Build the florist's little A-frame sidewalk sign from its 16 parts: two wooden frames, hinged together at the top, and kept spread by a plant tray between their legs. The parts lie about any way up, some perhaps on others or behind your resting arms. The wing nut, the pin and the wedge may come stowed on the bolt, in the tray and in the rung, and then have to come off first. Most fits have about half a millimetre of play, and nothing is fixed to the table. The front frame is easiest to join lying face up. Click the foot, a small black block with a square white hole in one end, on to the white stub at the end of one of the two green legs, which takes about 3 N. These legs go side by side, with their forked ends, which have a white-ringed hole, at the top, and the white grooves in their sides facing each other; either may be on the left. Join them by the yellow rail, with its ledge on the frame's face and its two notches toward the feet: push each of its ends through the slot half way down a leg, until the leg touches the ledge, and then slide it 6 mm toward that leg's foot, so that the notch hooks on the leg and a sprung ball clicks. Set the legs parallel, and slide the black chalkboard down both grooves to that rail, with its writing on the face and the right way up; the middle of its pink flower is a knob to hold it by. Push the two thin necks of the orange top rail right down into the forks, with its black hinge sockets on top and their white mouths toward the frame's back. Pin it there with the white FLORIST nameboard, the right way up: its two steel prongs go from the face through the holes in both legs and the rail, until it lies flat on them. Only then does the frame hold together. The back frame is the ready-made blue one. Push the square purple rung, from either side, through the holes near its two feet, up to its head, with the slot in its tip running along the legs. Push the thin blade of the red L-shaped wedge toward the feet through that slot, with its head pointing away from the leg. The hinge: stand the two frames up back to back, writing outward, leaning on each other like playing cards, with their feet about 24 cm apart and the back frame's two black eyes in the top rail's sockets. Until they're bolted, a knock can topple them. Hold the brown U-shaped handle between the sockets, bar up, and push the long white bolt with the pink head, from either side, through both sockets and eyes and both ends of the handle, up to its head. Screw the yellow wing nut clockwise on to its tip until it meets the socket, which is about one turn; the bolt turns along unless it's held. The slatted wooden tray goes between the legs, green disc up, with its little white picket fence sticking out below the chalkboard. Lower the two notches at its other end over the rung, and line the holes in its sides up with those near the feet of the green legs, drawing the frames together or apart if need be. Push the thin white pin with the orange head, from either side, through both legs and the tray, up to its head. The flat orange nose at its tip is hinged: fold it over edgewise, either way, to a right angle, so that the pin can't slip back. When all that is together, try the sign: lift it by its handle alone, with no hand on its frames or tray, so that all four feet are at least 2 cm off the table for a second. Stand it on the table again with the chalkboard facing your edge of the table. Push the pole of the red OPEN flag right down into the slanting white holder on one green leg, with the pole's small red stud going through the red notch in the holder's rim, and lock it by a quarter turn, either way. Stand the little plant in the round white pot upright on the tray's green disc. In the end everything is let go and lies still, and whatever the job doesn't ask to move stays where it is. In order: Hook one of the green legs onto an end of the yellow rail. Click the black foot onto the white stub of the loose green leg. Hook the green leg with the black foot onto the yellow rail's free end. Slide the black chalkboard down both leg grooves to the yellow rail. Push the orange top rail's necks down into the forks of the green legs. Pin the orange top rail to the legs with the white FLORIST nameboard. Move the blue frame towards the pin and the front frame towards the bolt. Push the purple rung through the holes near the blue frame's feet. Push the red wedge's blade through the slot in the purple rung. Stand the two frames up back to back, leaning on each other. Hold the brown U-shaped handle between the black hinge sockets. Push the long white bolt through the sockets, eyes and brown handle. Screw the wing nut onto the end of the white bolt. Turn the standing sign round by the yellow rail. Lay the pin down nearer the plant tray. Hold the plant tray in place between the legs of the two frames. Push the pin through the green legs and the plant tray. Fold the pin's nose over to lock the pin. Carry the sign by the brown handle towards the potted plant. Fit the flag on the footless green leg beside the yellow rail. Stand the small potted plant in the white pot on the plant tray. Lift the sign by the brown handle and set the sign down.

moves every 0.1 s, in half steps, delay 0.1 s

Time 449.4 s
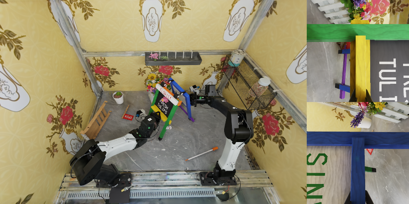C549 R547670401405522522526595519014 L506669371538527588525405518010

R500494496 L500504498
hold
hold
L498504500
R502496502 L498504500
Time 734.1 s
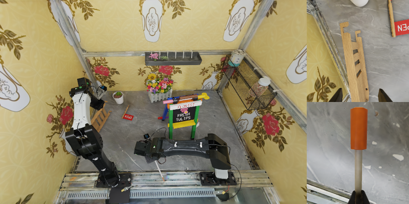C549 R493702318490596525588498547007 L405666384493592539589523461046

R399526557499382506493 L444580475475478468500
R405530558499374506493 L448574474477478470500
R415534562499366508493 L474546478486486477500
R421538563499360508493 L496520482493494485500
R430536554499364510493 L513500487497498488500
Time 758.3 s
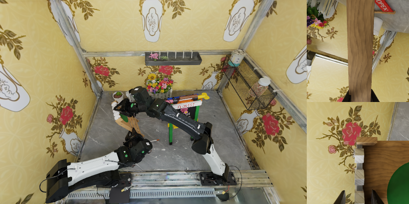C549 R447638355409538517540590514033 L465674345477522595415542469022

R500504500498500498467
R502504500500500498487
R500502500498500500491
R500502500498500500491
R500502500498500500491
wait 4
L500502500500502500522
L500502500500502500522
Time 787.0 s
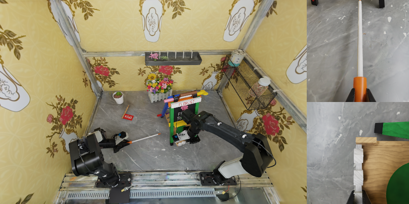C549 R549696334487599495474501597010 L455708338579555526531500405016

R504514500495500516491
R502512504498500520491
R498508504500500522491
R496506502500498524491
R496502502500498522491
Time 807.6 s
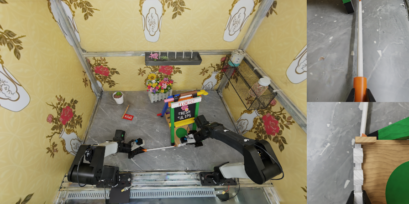C549 R551709336451587500476486596011 L480715327582556509515493401016

L494512501499498508490
L496506498
L500502500
hold
hold
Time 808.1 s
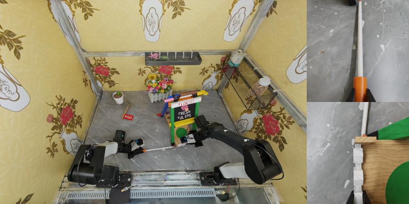C549 R551709336451587500476486596011 L479717327580560509517493402016

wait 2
L502498500
L506498501
L506498501
L508498503
L508498505
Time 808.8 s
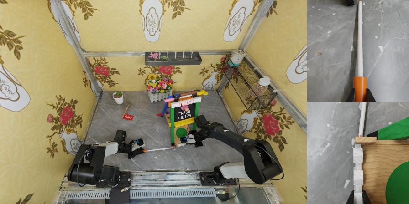C549 R551709336451587500476486596011 L480717327580560508516492402016

L508500505
L506500505
L506500505
L504500504
L502498504
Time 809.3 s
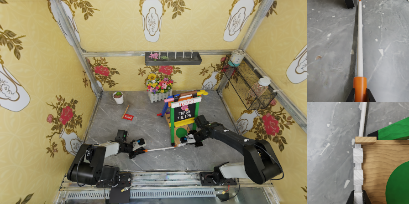C549 R551709336451587500476486596011 L482717327580559508516492402016

L498496502502498498490
L498496502
L496494500
L496494500
L494492499504500496490
L492494499
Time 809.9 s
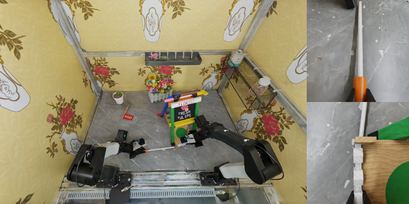C549 R551709336451587500476486596011 L482717327580560508516492402016

L492492497503500494490
L492492495503500492490
L494490495503502490490
L495488494503502490490
L497488492503502490490
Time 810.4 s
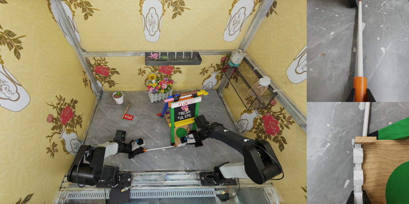C549 R551709336451587500476486596011 L480717328580559510518493402016

L499488492501502490490
L499490492501502490490
L501490494501502492490
L502490496501502492490
L501492494501502494490
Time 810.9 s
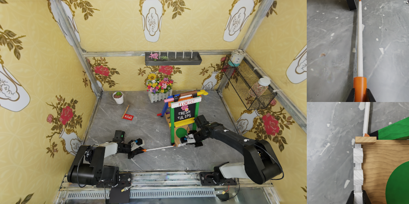C549 R551709336451587500476486596011 L480716327582557510517493402016

L502492496501502494490
L500494496
L500496498
hold
hold
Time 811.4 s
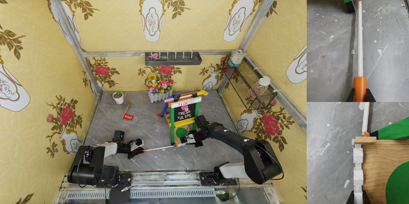C549 R551709336451587500476486596011 L480715327583555510516493402016

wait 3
L500504502498500504490
L498508502497500508490
L498510502497500510490
L499512506497498512490
L501512510497498512490
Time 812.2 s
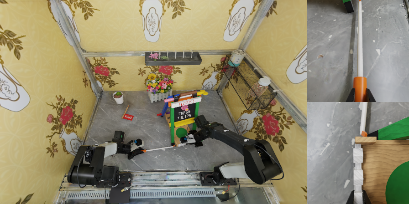C549 R551709336451587500476486596011 L480715326583555509516492402016

L505510512499498512490
L507508513501498510490
L510506517503498508490
L510504519503496508490
L508504519503496508490
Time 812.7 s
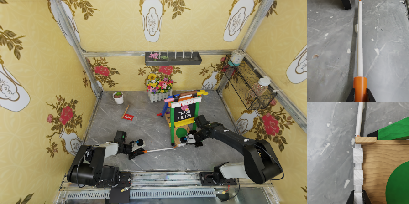C549 R551709336451587500476486596011 L481716326582557507515491402016

L510504519503496506490
L510504521505496506490
L510502519505496506490
L510504519505496506490
L508502517502496504490
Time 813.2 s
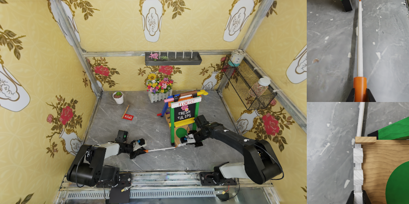C549 R551709336451587500476486596011 L483716326581558507515491402016

L505502516504498504490
L501500514
L501498514
L501498514
L501498514
L501498514
L501498514
L501498514
L501498514
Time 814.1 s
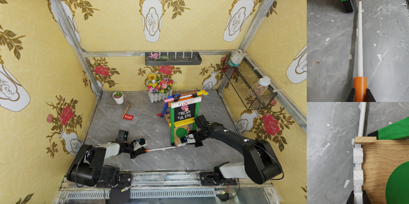C549 R551709336451587500476486596011 L484716327581558508516491402016

L501498512
L501500506
hold
hold
hold
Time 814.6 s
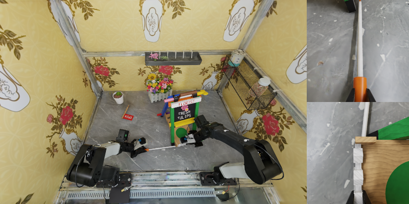C549 R551709336451587500476486596011 L484716328580559509517492402016

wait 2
L500496502
L500494502
L500492500
L500490500
L500490498
L500490498
L498492496
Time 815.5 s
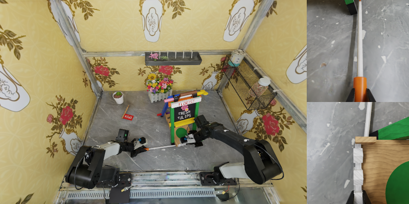C549 R551709336451587500476486596011 L484714329580559510517494402016

L498492496
L498490496
L497490494
L495490494
L495490494
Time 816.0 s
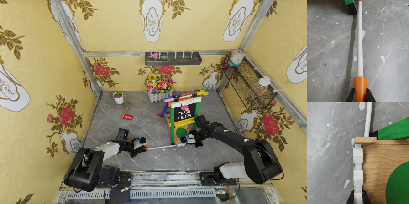C549 R551709336451587500476486596011 L484713329580560510517493402016

L495490494
L496490496
L496490496
L496488496
L496490496
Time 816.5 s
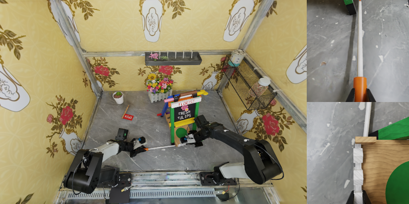C549 R551709336451587500476486596011 L483713328579560509517493402016

L498492498
L498492498
L500492498
L500492498
L500494498
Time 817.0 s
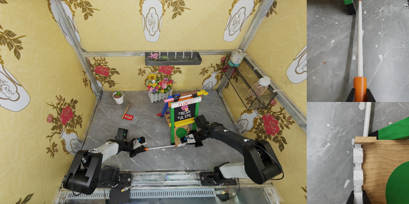C549 R551709336451587500476486596011 L483712328579561509517493402016

L502494498
L502494498
L502496500
L504496500
L504496500
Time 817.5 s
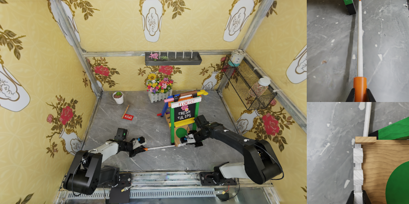C549 R551709336451587500476486596011 L482712328579560509517493402016

L504496500
L504496500
hold
hold
hold
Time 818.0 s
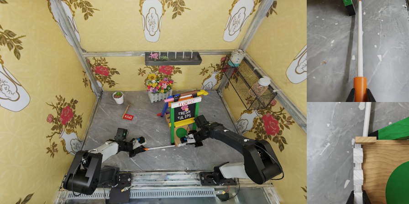C549 R551709336451587500476486596011 L482712328580560509516493402016

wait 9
L500498502
hold
L500500502
L498502502
L498506502
L498508500
L498512498
L494514497500500498490
L492516495
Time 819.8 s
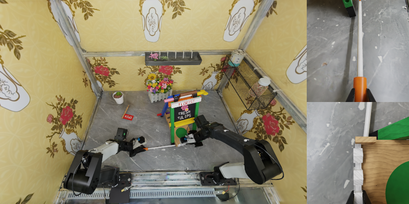C549 R551709336451587500476486596011 L483712328580559509516493402016

L485516491
L481516488498498500490
L478516482
L478518476494498501490
L477520472492498501490
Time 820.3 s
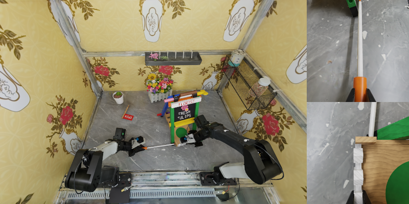C549 R551709337451587501476486596011 L481712330581557512517496402016

L477520470492500501490
L479520468492500501490
L479520466490500503490
L479520462490498503490
L474520460488498503490
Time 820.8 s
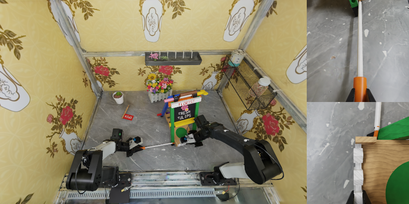C549 R551709336451587501476486596011 L478711330582555514519497402016

L472520460488496503490
L470522456486496503490
L472522458484496503490
L474522460484496503490
L479520468484496505490
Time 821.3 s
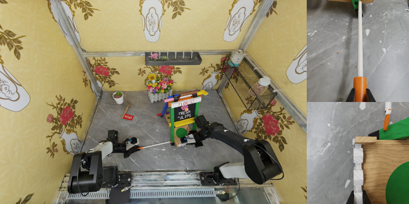C549 R551709336452587500476487596011 L473710329584552518522498402015

L482520473484496505490
L486520481484496505490
L489518487486496505490
L491518485484498505490
L493516487486496505490
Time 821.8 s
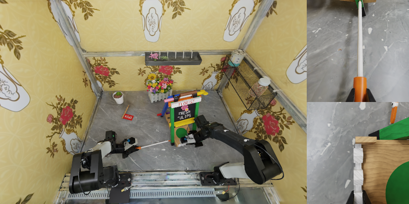C549 R551709336452587500476487596011 L471710329583552520524499403016

L493516489486496505490
L497518486484496505490
L499518484484498505490
L499518484486498505490
L499518484486498505490
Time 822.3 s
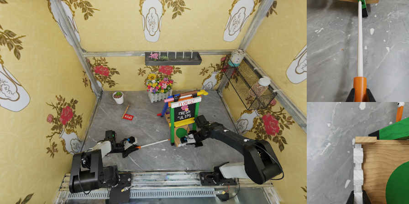C549 R551709336451587500476486596011 L471709330583551521526498403016

L500518482486498505490
L500518480486500505490
L498520480486500505490
L498520480487500507490
L498520480487500507490
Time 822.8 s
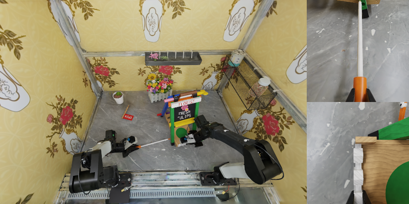C549 R551709336451587500476486596011 L471709330583551521526497404016

L496518482489500507490
L497518484490500505490
L497514486492500505490
L497510490
L497506494
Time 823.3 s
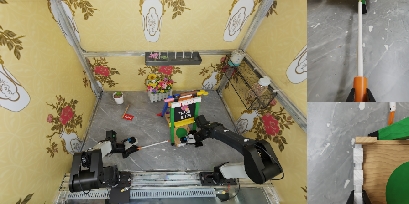C549 R551709336451587500476486596011 L471711329582554519526493404016

L500502498
hold
hold
hold
L500498504
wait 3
L500496502
L502494502
L502490502
L502488504
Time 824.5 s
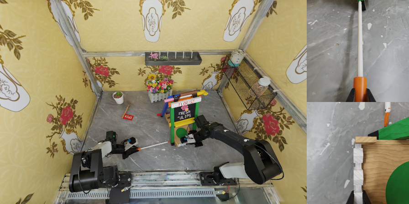C549 R551709336451587500476486596011 L471712328582555518526492404016

L502488504
L504488504
L504488504
L505486506
L503486506
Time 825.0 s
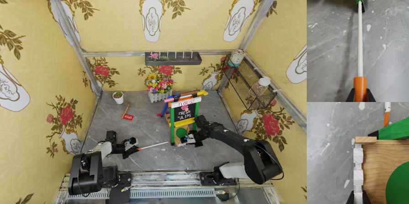C549 R551709336451587500476486596011 L472711328582555518525494403016

L503484508
L501486508
L501488510
L499488510
L499490510
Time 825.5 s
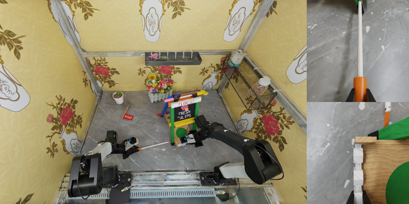C549 R551709336451587500476486596011 L472710327582555518526494404016

L499490510
L499490510
L499492508
L500494504
hold
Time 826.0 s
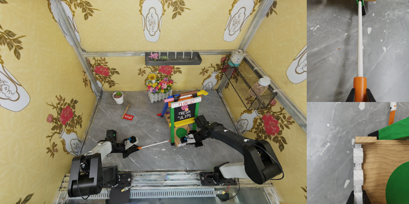C549 R551709336451587500476486596011 L472709329582555519526494404016

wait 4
L500502500
L500504502
L500506502
L502506500
L502506500
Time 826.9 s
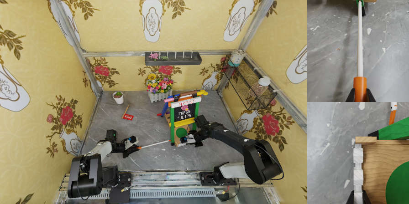C549 R551709336451587500476486596011 L472708328582555518526493404016

L500506500
L500508500
L500508500
L500508498
L500506496
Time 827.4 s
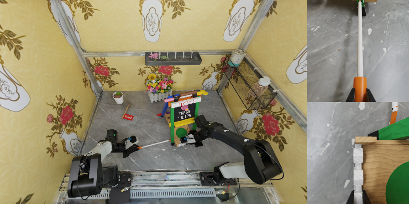C549 R551709336451587500476486596011 L472709329582554519526494404016

L499506494
L499506494
L500504496
hold
hold
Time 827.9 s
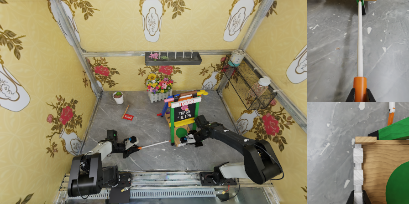C549 R551709336451587500476486596011 L472709328582555518526493404016

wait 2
L502498500
L502498502
hold
L502498504
L504498504
L504498504
L504500504
L504500504
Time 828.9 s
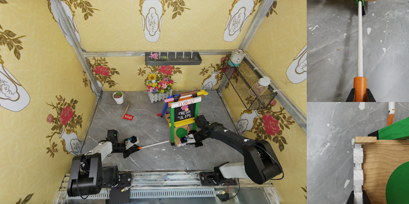C549 R551709336451587500476486596011 L473709329582555518526493404016

L504500502
hold
L504500500
hold
hold
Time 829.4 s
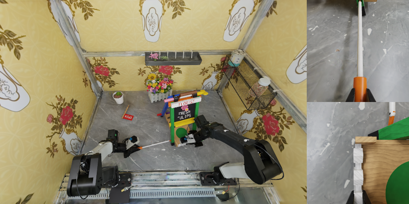C549 R551709336451587500476486596011 L474709329582555518526493404016

hold
hold
L500500502
L502502502
R500502498 L502504504
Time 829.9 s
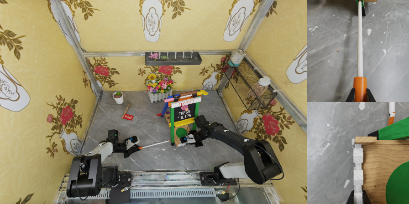C549 R551709336451587500476486596011 L474709329582555518526493404016

L502506504
L502506502
L502508502
L500508500
L500510500
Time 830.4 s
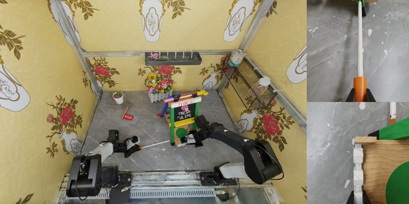C549 R551709336451587500476486596011 L474710329582554519526494404016

L502508500
L502508502
L502506502
L502504502
L504504502
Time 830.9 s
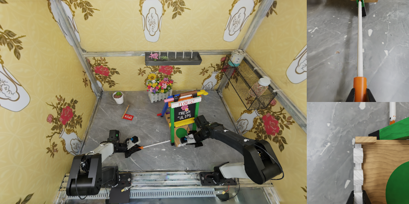C549 R551709336451587500476486596011 L475710329582554518526494404016

L504504502
L504504502
L504504502
L502502502
hold
